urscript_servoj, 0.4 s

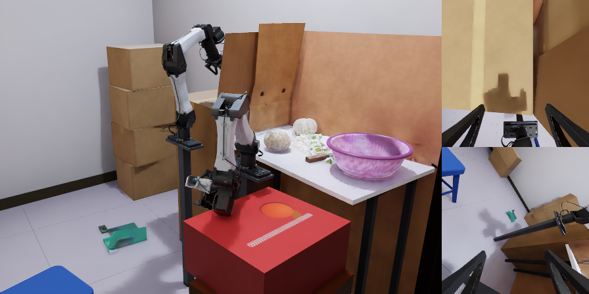R joints -148 132 47 -48 58 85, -214 -195 -36, -13 91 -38, 55 39 74, 95. L joints 13 76 98 -85 7 11, 270 273 314, 47 -2 -88, 1 -100 2, 95. Camera -991 -1301 598, 59 74 -32, 78 -62 0
servoj([-2.5904, 2.3078, 0.8149, -0.8375, 1.0104, 1.4787]) # right
rq_move(0) # right
servoj([0.2243, 1.3305, 1.7125, -1.4774, 0.1232, 0.1846]) # left
rq_move(0) # left

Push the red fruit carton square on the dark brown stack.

servoj([-2.5143, 2.3971, 0.9249, -0.7807, 0.9300, 1.5647]) # right
